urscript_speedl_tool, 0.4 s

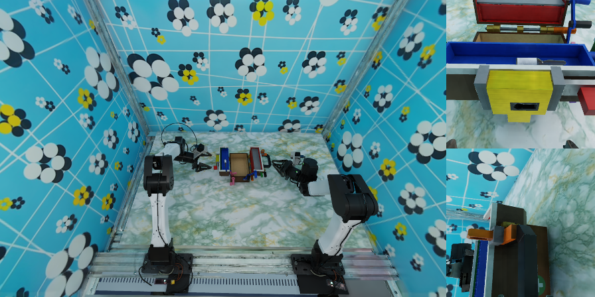R 262 782 553, -68 24 70, 35 94 2, 28. L -81 795 580, 94 34 2, 2 1 -100, 77. Camera 883, -1 77 64, 100 1 0

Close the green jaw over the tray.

speedl(in_tool([0.000, 0.000, 0.000, 0.00, 0.00, 0.00]), a=5) # right
rq_move(176) # right
speedl(in_tool([-0.001, 0.001, 0.002, 0.01, 0.00, -0.01]), a=5) # left
rq_move(38) # left
